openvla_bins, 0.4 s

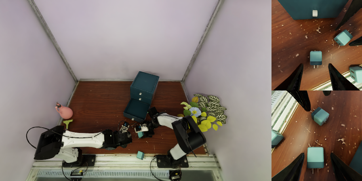R 40 318 854, -63 61 48, -28 -76 59, 64. L -88 328 801, 19 20 96, 91 33 -25, 64. Camera 898, 1 -63 -77

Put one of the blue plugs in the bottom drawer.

129 133 127 125 126 127 166 128 128 128 128 128 128 166
